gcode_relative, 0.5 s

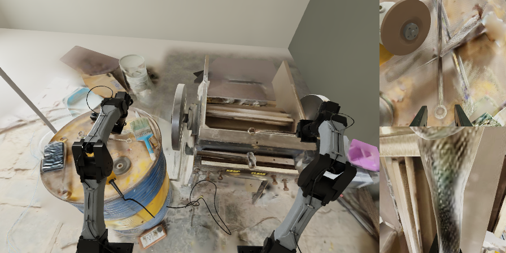R 487 -537 152, 46 -6 -89, -89 7 -46, 11. L 511 381 116, 18 46 -87, 98 -8 16, 32. Camera -60 4 838, 64 -1 -77, 2 -100 3

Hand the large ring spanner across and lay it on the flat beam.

T1 G91 G1 X-8.6 Y-4.2 Z-42.5 A-0.1 B5.1 C-0.6 S0.0
T2 G91 G1 X6.2 Y2.5 Z-16.3 A0.1 B0.4 C0.0 S31.9
